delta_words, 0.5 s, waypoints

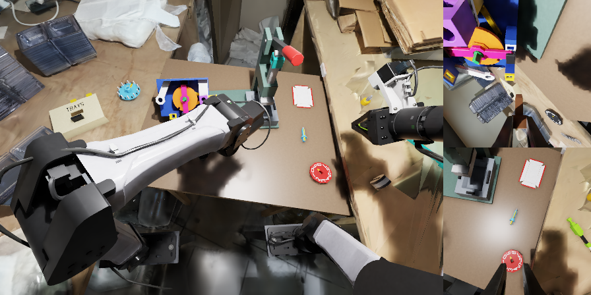R 330 373 229, -12 85 51, 97 0 23, 19. L -92 451 263, -59 60 54, 11 72 -69, 15. Camera 599, 1 91 41, 100 -1 0

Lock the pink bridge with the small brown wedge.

R right 0 tipaway 0 open 1 L right 10 down 11 away 40 tipnear 1 cw 1 tipleft 5 close 15
